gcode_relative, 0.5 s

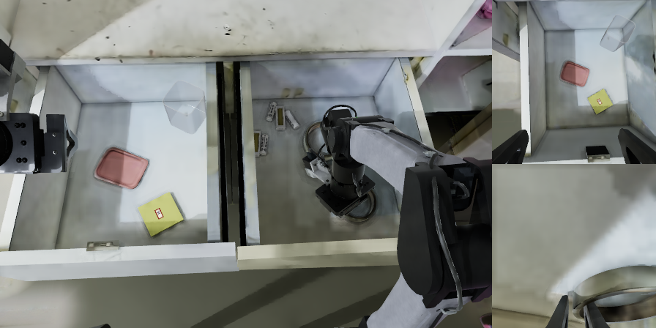R 271 -226 9, -21 -17 -96, 56 -83 2, 17. L 279 270 312, 47 -2 -88, -1 -100 2, 92. Camera 53 1 728, 42 -3 -91, -2 -100 2

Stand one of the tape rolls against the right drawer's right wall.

T1 G91 G1 X-0.3 Y0.5 Z0.1 A0.2 B-0.1 C-0.1 S0.0
